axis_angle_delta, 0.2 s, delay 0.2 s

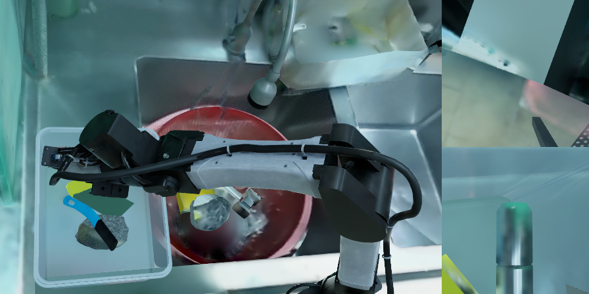R 392 10 374, 53 22 -82, 81 -44 40, 19. L 270 478 621, 44 -2 -90, 1 -100 3, 92. Camera 75 193 1175, 28 -45 -85, -46 -84 29

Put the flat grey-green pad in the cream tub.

right position: -0.5 -0.9 -1.7; rotation: -0.24 0.94 -0.25 2.0; gripper: 0.0
left position: 0.0 0.0 0.0; rotation: 0.28 -0.79 -0.54 0.1
